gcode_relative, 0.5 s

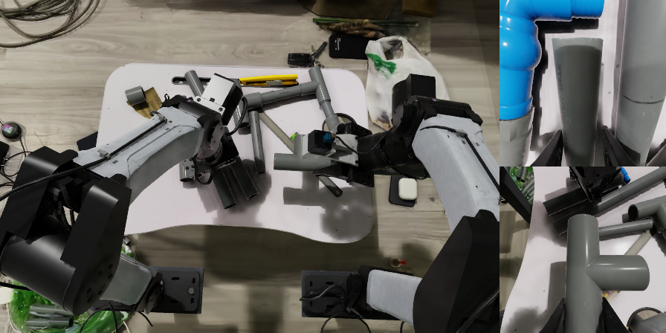R 233 -121 98, 2 66 -75, 100 -3 -1, 32. L 255 88 19, 4 0 -100, 42 -91 2, 38. Camera 53 -5 734, 26 2 -96, 3 -100 -2

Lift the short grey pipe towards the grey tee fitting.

T1 G91 G1 X0.0 Y0.0 Z0.0 A0.0 B0.0 C0.0 S0.0
T2 G91 G1 X-0.3 Y-0.4 Z0.3 A0.3 B-0.3 C-0.2 S37.9
